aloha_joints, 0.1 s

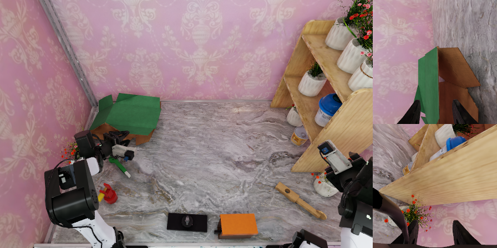R joints -29 33 53 -44 -5 -61, 212 -403 305, 83 -38 -42, 12 -60 79, 46. L joints 21 99 46 22 55 108, 425 323 125, 75 -58 -30, -34 6 -94, 42. Camera -117 69 891, 62 0 -78, 0 -100 0
[0.373, 1.721, 0.798, 0.380, 0.952, 1.878, 0.46, -0.511, 0.582, 0.932, -0.770, -0.082, -1.063, 0.49]

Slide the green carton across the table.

[0.329, 1.771, 0.823, 0.453, 0.885, 1.816, 0.45, -0.511, 0.582, 0.932, -0.770, -0.082, -1.063, 0.49]
